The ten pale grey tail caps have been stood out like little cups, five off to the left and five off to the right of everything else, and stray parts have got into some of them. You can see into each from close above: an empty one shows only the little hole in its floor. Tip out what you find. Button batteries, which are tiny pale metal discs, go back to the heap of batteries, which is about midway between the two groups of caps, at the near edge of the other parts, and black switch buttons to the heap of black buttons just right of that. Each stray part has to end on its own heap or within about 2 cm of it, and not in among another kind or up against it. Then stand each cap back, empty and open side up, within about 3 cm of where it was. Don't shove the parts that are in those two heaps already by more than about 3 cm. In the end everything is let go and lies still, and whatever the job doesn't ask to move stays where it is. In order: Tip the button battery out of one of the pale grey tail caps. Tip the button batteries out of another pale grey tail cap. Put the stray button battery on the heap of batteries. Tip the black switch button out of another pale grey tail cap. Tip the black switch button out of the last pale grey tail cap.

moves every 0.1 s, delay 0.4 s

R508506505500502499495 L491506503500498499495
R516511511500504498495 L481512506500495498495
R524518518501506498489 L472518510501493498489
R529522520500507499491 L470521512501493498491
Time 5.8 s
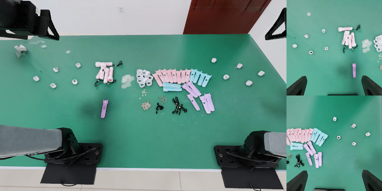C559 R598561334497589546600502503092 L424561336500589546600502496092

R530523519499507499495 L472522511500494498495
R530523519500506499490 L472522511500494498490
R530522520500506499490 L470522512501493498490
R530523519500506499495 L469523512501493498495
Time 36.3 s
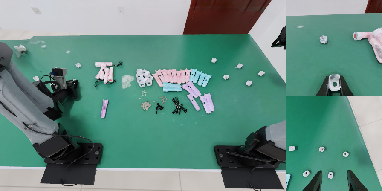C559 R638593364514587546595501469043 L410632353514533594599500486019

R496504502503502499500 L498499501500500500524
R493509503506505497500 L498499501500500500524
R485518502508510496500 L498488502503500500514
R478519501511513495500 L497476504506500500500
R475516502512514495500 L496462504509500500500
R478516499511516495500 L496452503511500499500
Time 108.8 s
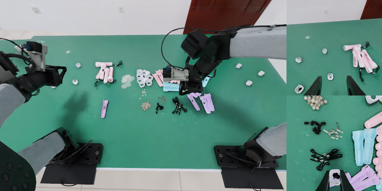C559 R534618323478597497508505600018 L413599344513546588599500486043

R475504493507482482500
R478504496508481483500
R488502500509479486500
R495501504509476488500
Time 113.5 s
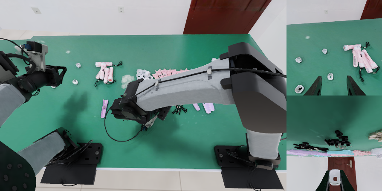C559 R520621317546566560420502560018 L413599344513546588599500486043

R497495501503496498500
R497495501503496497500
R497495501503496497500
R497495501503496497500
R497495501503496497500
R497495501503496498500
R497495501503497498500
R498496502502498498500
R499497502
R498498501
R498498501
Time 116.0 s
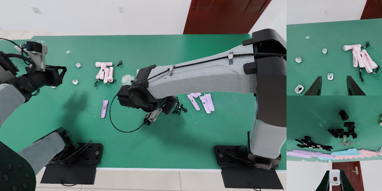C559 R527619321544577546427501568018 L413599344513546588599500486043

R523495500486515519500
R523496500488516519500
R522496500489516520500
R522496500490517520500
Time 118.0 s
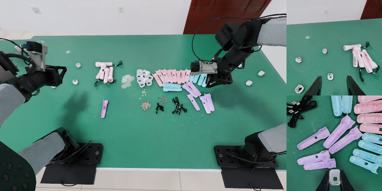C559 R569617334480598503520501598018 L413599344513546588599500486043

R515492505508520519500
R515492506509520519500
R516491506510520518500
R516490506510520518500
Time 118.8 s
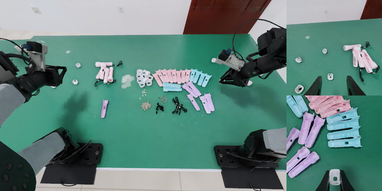C559 R586617340461586532562499579018 L413599344513546588599500486043

R517492505512520516500
R517492505513520515500
R516494505513520514500
R516496504513519514500
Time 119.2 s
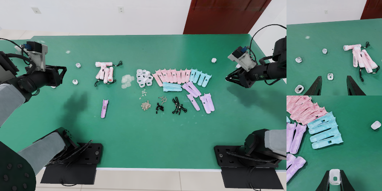C559 R594616344461576553578496563018 L413599344513546588599500486043

R515502506514519514500
R514508507514518514500
R504522507510512515500
R496532504505506516500
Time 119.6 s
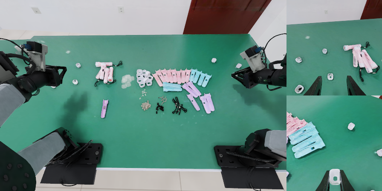C559 R602616349469562572590493544018 L413599344513546588599500486043

R492532503503502514500
R490525501503500511500
R490519501503499509500
R489515500502498508500
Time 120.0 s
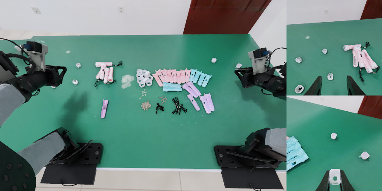C559 R607619355478544587596492528018 L413599344513546588599500486043

R488512500502498507500
R489509499502498506500
R489509499502497505500
R490508499502497505500
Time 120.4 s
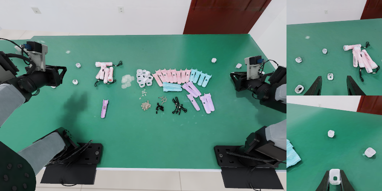C559 R607626357478538590597496525018 L413599344513546588599500486043

R490508499502497504500
R490505499502497504500
R491503498501497503500
R492500498501497503500
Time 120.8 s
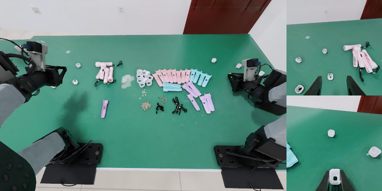C559 R606629358477535591597498525018 L413599344513546588599500486043

R492500497500497503500
R492500497500497503500
R492499497500497502500
R492500497500497502500
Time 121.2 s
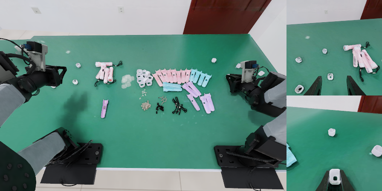C559 R606631359477533592597498525018 L413599344513546588599500486043

R492499497500497502500
R492500497500497502500
R492500497500497502500
R492499497500497502500
R492500497500497502500
R492499497500497502500
R492500497500497502500
R492499497500497502500
R492500497500497502500
R492499497500497502500
R492500497500497502500
R492499497500497502500
R492499497500497502500
R492499497500497502500
R492499497500497502500
R492499497500497502500
R493499497500497502500
R493500497500498502500
R496500498
R497500498
R499500498
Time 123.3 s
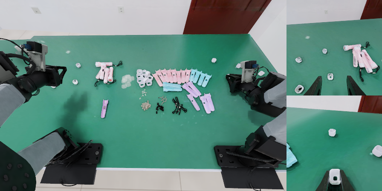C559 R605631359475532591597499526018 L413599344513546588599500486043

hold
hold
R499500499500500500525 L497502499500496500500
R500500499500500500525 L494504499499492500500
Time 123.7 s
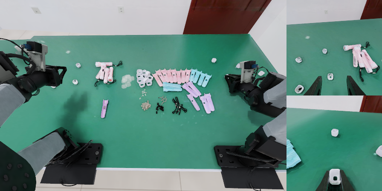C559 R604631358474532591596500527018 L413599344513546588599500486043

R501489501503500500514 L487509498498484500500
R501478502506500501500 L483515497497477499500
R502463502508500502500 L482517496497475498500
R504450504511500501500 L480518495496473497500
R505453503510501501500 L481515494497476497500
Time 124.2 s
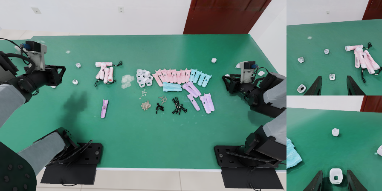C559 R604631358474532591596501527042 L411599344507545589600502491043

R504457496504501500500 L480514494497476497500
R502459488497501500500 L480513494498476497500
R503454489499501497500 L482513495498478498500
R505450486498501492500 L480517493497475497500
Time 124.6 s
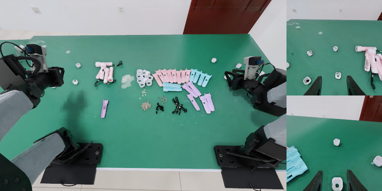C559 R603619359472524593596500529042 L407603344489547588599502512043

R506455483493501490500 L478520492496472497500
R508451487496501487500 L475522492497469497500
R513451494500501484500 L473522491497467498500
R515467499502502487500 L471526490498466498500
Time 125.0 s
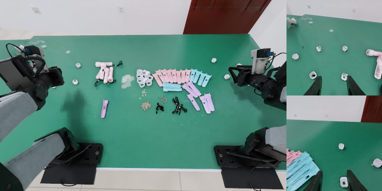C559 R600612353469535588595511529042 L403605344473547584595502530043

R515479503504503489500 L469526490499466499500
R514485504504503491500 L476519489500474499500
R513487503504503493500 L481517491501481501500
R512486504504503493500 L485512496504487503500
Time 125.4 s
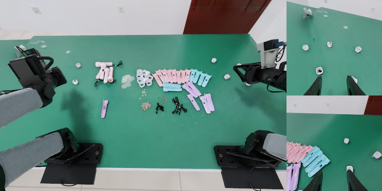C559 R598602347469546583595509531042 L397611344453550573585501553043

R512485504504503494500 L489521496501490502500
R512485504504503494500 L492524493499492501500
R512485504504503494500 L493519493499493501500
R512485504504503494500 L494516493499494501500
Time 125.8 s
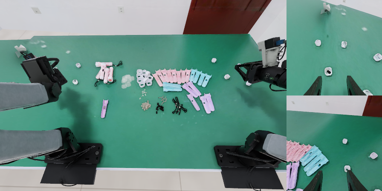C559 R598602347470546583595507531042 L391615345439547564572500569043

R511485504504503494500 L495515494499494501500
R511485504504503494500 L495515494499494501500
R511485504504503494500 L495515493499494501500
R511485504504502495500 L496513493499495500500
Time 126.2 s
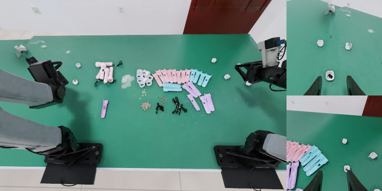C559 R599602347470547583595507530042 L388620345435545562569500572043

R511485504505502495500 L498511492498496500500
R510485504505502495500 L499507492499496500500
R510485504504502495500 L499506492499497500500
R510485504504502495500 L499506493499497499500
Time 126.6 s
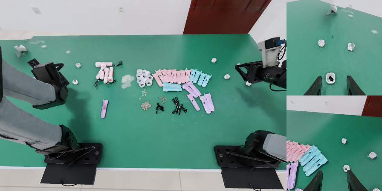C559 R599602347471547583595506530042 L387622346433543561567501574043

R510485504505502495500 L499506493499497499500
R510485504505502495500 L499506493499497499500
R510485503504502495500 L499506493499497499500
R510485503504502495500 L499506493499497499500
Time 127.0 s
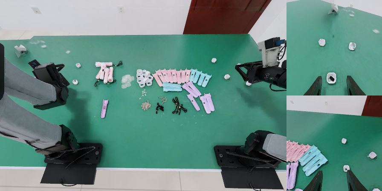C559 R599602347471547583595506530042 L387623345433543560567501574043

R510485504505502495500 L499506493499497499500
R510485504505502495500 L499505494
R510485504504502495500 L499504496
R510485503504502495500 L500502498
R510485504505502495500 L500502498
R510485504505502495500
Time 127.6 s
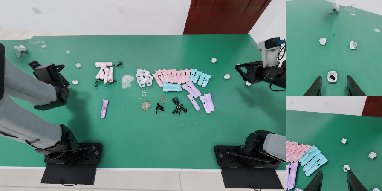C559 R599602347471547583595506530042 L387623344432544559566501575043

R510485504504502495500
R510485503504502495500
R510485504504502495500
R510485504505502495500
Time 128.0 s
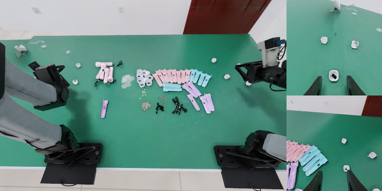C559 R599602347471547583595506530042 L387624343432544558565501576043

R510485504505502495500
R510485504504502495500
R510485503504502495500
R510485504505502495500
R510485504505502495500
R510485504504502495500
R510485503504502495500
R510485504504502495500 L497505504501500502500
R510485504505502495500 L494509506503499504500
R510485504505502495500 L493513504500499504500
R510485504504502495500 L494514501499499504500
R510485503504502495500 L494510501499500504500
R510485504504502495500 L494511500499500504500
R510485504505502495500 L495510500498500504500
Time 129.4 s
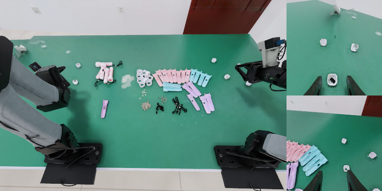C559 R599602347471547583595506530042 L385626346430540559564498577043

R510485504505502495500 L496508499498500503500
R510485503504502495500 L496507499498500504500
R510485504504502495500 L496507500499500504500
R510485504505502495500 L497508499498500504500
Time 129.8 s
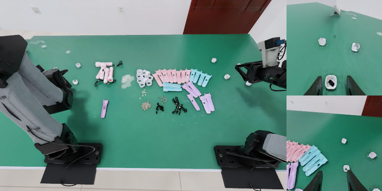C559 R599602347471547583595506530042 L385629347429535561564498577043

R510485504505502495500 L497505498497500503500
R510485503504502495500 L497502499497500502500
R510485503504502495500 L497500499
R510485504505502495500 L497500499
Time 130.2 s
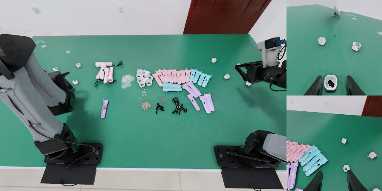C559 R599602347471547583595506530042 L384631347428533561564498577043

R510485504505502495500 L497500500
R510485503504502495500 L498500500
R510485503504502495500 L498500500
R510485504505502495500 L497500500
R510485504505502495500 L497500499
R510485504504502495500 L497500500
R510485504504502495500 L498500500
R510485504504502495500 L498500500
R510485504505502495500 L497500500
R510485504505502495500 L497500499
R510485503504502495500 L497500500
R510485503504502495500 L498500500
R510485504505502495500 L498500500
R510485504505502495500 L497500500
R510485503504502495500 L497500499
R510485503504502495500 L497500500
R510485504504502495500 L497500500
R510485504504502495500 L498500500
R510485504505502495500 L498500500
R510485504505502495500 L497500500
R510485504504502495500 L497500499
R510485503504502495500 L497500500498500502495
R510485504504502495500 L498500500498500502495
R510485504505502495500 L497500500498500501494
R510485504505502495500 L497500500498500501494
R510485504504502495500 L497499500499500501494
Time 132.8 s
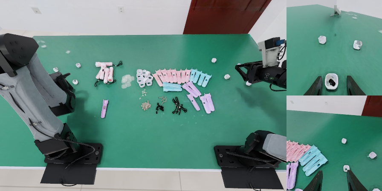C559 R599602347471547583595506530042 L384631347427533561564499577041

R510485503504502495500 L498499500499500501494
R510485504504502495500 L498499500498500501494
R510485504505502495500 L497499500498500502494
R510485504505502495500 L497499500499500502494
